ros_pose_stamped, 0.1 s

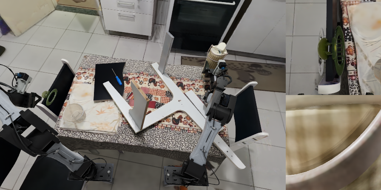R 617 -424 140, 98 -3 20, -3 -100 0, 82. L 293 521 189, 56 -9 -82, -14 -99 1, 64. Camera -86 -3 891, 52 0 -86, 4 -100 2
right_pose: {position: {x: 0.6170, y: -0.4236, z: 0.1397}, orientation: {x: 0.631, y: -0.011, z: 0.776, w: 0.010}}
right_gripper: {position: 0.0824}
left_pose: {position: {x: 0.2930, y: 0.5215, z: 0.1893}, orientation: {x: 0.952, y: -0.065, z: 0.297, w: 0.028}}
left_gripper: {position: 0.0642}

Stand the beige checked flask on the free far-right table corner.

right_pose: {position: {x: 0.6176, y: -0.4214, z: 0.1390}, orientation: {x: 0.631, y: -0.011, z: 0.775, w: 0.005}}
right_gripper: {position: 0.0922}
left_gripper: {position: 0.0644}
